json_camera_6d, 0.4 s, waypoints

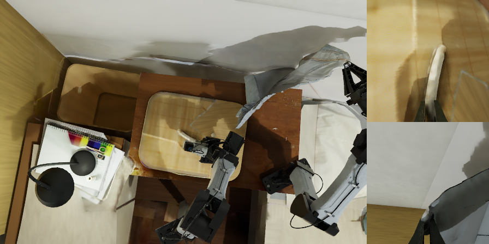R 415 -139 763, -48 -86 16, 15 10 98, 9. L 59 86 1215, -52 -27 81, 27 -95 -14, 13. Camera 1248, 0 -15 -99
{"right": {"position": [0.415, -0.139, 0.763], "rotation": [0.863, -0.500, -0.080, 0.151, 0.103, 0.983], "gripper": 0.009}, "left": {"position": [0.059, 0.086, 1.215], "rotation": [-0.812, -0.143, -0.565, 0.267, -0.953, -0.143], "gripper": 0.013}}

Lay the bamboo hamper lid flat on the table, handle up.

{"right": {"position": [0.415, -0.139, 0.763], "rotation": [0.862, -0.500, -0.081, 0.152, 0.103, 0.983], "gripper": 0.000}, "left": {"position": [0.054, 0.093, 1.221], "rotation": [-0.795, -0.150, -0.588, 0.265, -0.957, -0.115], "gripper": 0.000}}
